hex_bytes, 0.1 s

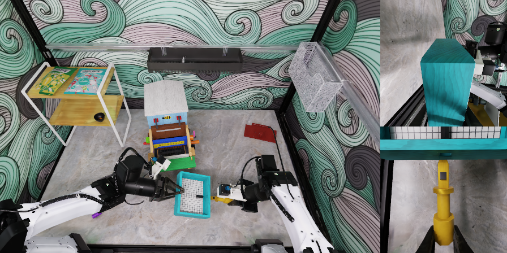R 142 762 299, -57 81 12, 3 -12 99, 22. L -42 700 303, 93 36 0, 35 -93 -14, 39. Camera 885, 0 76 65, 100 0 0

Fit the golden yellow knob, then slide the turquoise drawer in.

80180280B800800800FEA800800800800800800FFF
